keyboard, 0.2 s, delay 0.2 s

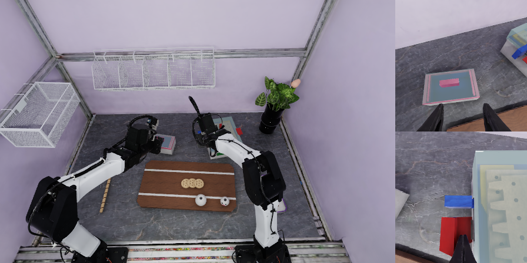R 29 782 597, -14 78 61, 98 1 21, 0. L -187 717 552, 23 57 79, 95 3 -30, 46. Camera 881, -1 77 64, 100 1 0

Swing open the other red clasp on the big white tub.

L> x1
